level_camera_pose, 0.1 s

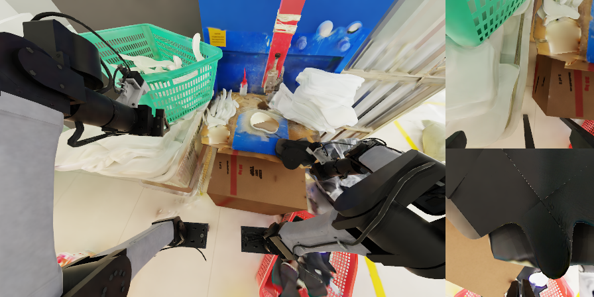R 382 550 199, -9 96 25, 95 1 31, 4. L -221 272 241, 3 87 49, 100 0 -6, 92. Camera 583, -4 86 51, 100 4 0
R596637300491596525595501531004 L445568310503587549600500494092

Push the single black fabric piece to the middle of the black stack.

R592642302490596524595502531003
